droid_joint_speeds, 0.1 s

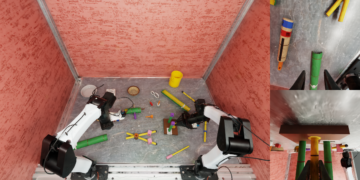R joints -7 94 52 -50 -46 86, 270 -219 69, 6 70 -71, -100 8 -1, 13. L joints -22 81 67 -74 1 46, 220 213 138, 2 -2 -100, -93 -38 -1, 33. Camera -116 61 883, 63 -1 -77, 0 -100 1

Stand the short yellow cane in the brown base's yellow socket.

[0.00, 0.00, 0.00, 0.00, 0.00, 0.00, 1.00, 0.00, 0.00, 0.00, 0.00, 0.00, 0.00, 0.64]
